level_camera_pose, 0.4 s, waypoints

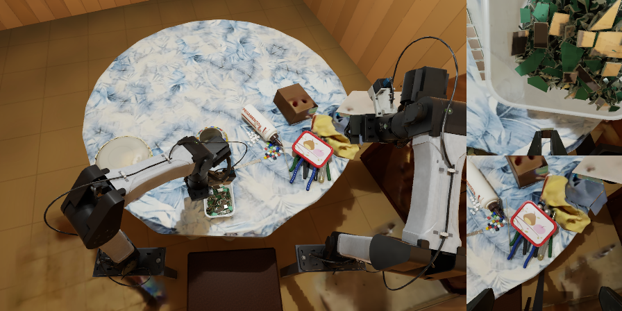R 355 564 368, -4 89 46, 100 2 5, 92. L -91 792 279, -6 100 -5, 32 -3 -95, 9. Camera 867, 2 89 46, 100 -2 0
R589641342496589546600502505092 L477698320494600495532497405009

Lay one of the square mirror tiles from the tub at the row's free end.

L472707336498600499536500407006
